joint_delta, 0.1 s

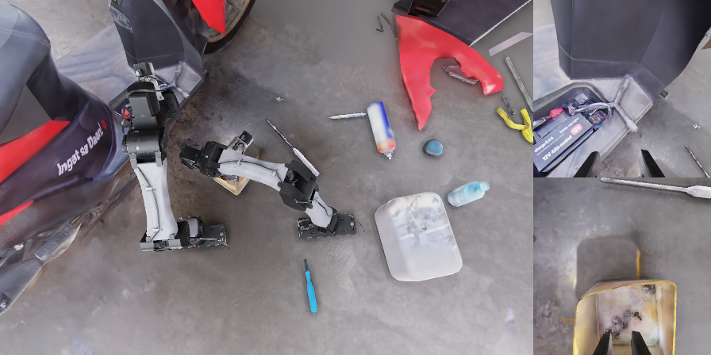R joints 65 115 105 -85 30 110, 227 69 156, 41 -27 -87, -67 -73 -10, 17. L joints 0 77 111 -68 0 -8, 336 236 426, 82 1 -57, 9 -99 12, 32. Camera -164 -5 1298, 27 -2 -96, -8 -100 0

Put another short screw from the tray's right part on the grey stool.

R527531497457523518499 L500500500500500500501
